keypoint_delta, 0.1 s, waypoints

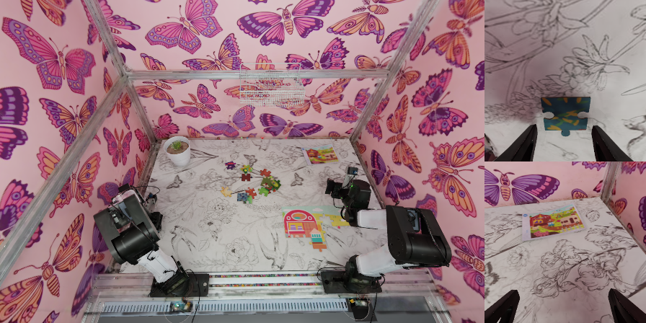R 437 785 524, 12 42 90, 99 3 -14, 92. L -370 857 338, 1 100 -1, 100 -1 3, 57. Camera 879, 0 77 63, 100 0 0

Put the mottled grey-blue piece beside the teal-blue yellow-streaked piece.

R500500500 L501463500480505535472489537
